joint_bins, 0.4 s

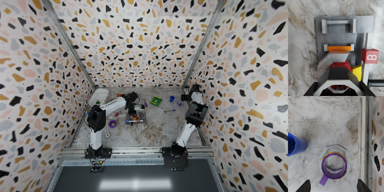R joints -25 120 100 -45 -13 -25, 470 -490 114, 48 2 -87, 3 -100 0, 65. L joints -37 116 94 -58 10 48, 321 26 92, 3 -25 -97, -100 -8 -1, 58. Camera -138 -48 898, 64 -2 -77, -1 -100 1

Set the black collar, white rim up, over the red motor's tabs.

128 128 128 128 128 128 176 128 127 126 130 128 128 45
